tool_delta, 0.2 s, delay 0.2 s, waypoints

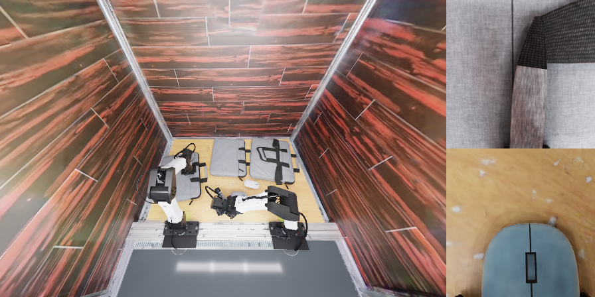R -15 893 254, -23 89 39, 85 -1 52, 79. L -252 862 472, -3 98 21, 99 -1 17, 17. Camera 907, -1 78 63, 100 1 0

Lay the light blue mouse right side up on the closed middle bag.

R496503502499498500466 L487488495502495494483
